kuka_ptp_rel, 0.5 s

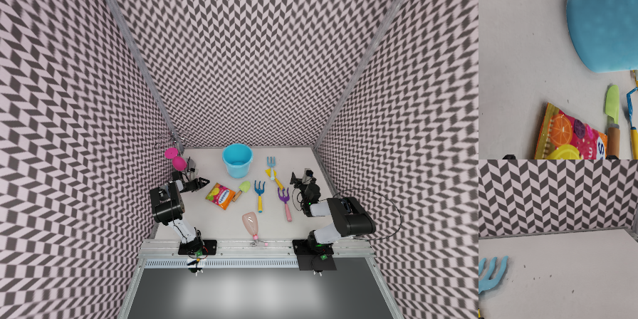R joints 3 88 14 69 7 2, 378 -308 137, 99 -8 -11, -8 -100 -2, 93. L joints 24 101 51 -20 58 5, 359 306 71, 49 -71 -50, -12 -63 77, 56. Camera -113 67 888, 64 1 -77, 0 -100 -2

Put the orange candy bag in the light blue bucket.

L: PTP_REL {A1 1.62, A2 19.56, A3 19.13, A4 -37.52, A5 2.83, A6 23.13}
L: GRIP(55.4)
